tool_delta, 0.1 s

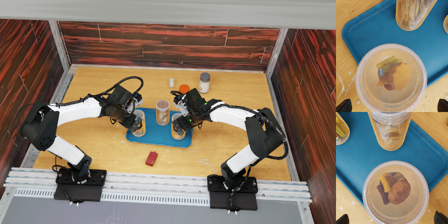R 74 972 834, -34 83 43, 78 0 63, 92. L -150 974 852, 36 83 42, 76 0 -65, 92. Camera 1093, 0 73 68, 100 -1 0

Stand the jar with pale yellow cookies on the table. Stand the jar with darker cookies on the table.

R501503535501502499500 L503498535500503500500
